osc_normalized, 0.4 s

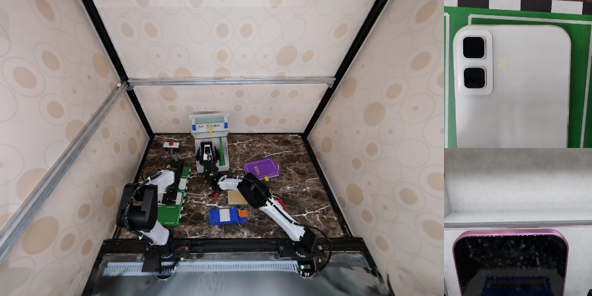R 513 143 117, 99 10 11, 10 -99 -3, 92. L 250 340 33, 2 34 -94, 100 0 3, 90. Camera -130 60 887, 64 -1 -76, -1 -100 0

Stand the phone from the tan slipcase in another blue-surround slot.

[-0.187, 0.163, 0.117, 0.068, 0.072, 0.295, -0.94, -0.014, 0.000, -0.006, 0.000, 0.006, 0.002, -0.88]
